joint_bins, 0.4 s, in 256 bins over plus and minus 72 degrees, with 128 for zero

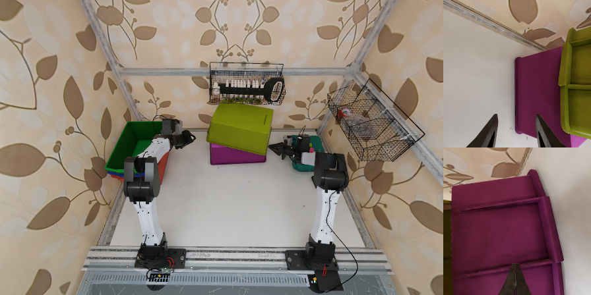R joints -6 134 84 17 -58 59, 556 -216 67, 53 80 -28, -13 -25 -96, 0. L joints 0 116 90 -18 26 -27, 542 228 142, 63 -44 -64, 4 -80 59, 41. Camera -146 47 888, 65 2 -76, 1 -100 -1

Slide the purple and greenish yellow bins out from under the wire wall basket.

128 127 126 129 128 128 0 128 165 142 171 152 87 114
